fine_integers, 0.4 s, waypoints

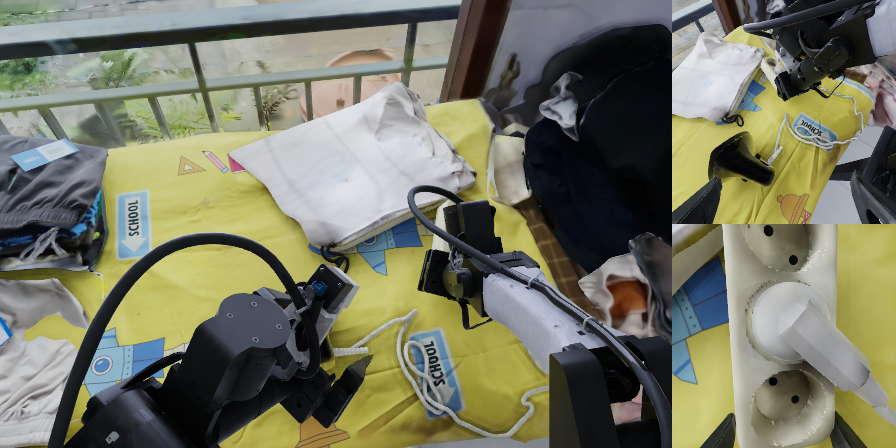R 349 -235 41, 42 -5 -91, -35 -93 -11, 62. L 202 -23 282, 48 -63 -61, -79 -61 1, 92. Camera 3 -1 854, 50 -7 -86, -15 -99 0
34914,-23471,4105,-29806,5803,-6759,6162,20224,-2330,28159,22583,-10994,11046,9180

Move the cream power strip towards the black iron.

33484,-22896,2136,-30010,5849,-5749,2058,20210,-2330,28165,22587,-10996,11052,9180
